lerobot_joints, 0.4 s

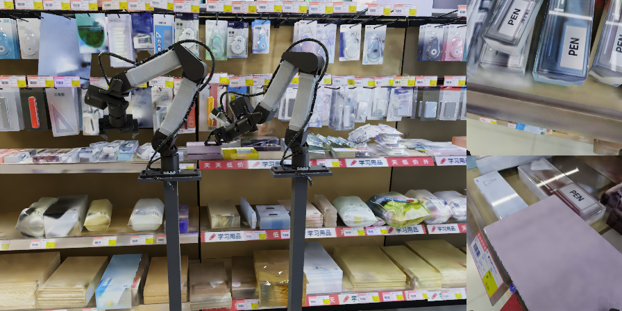R joints 56 80 20 32 -1 1, 199 71 74, 47 74 -48, 83 -55 -3, 81. L joints 79 63 39 -48 40 62, 147 417 112, 68 11 -73, 17 -99 1, 92. Camera -1194 157 329, 97 -12 -22, -12 -99 0
{"right_j1.pos": 55.6, "right_j2.pos": 79.8, "right_j3.pos": 19.5, "right_j4.pos": 31.9, "right_j5.pos": -1.3, "right_j6.pos": 1.1, "right_grip.pos": 87, "left_j1.pos": 78.9, "left_j2.pos": 63.0, "left_j3.pos": 39.2, "left_j4.pos": -47.8, "left_j5.pos": 40.2, "left_j6.pos": 62.1, "left_grip.pos": 98}

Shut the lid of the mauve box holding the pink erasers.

{"right_j1.pos": 56.8, "right_j2.pos": 71.9, "right_j3.pos": 21.4, "right_j4.pos": 21.3, "right_j5.pos": -0.8, "right_j6.pos": 3.1, "right_grip.pos": 88, "left_j1.pos": 78.9, "left_j2.pos": 63.0, "left_j3.pos": 39.2, "left_j4.pos": -47.8, "left_j5.pos": 40.3, "left_j6.pos": 62.1, "left_grip.pos": 99}
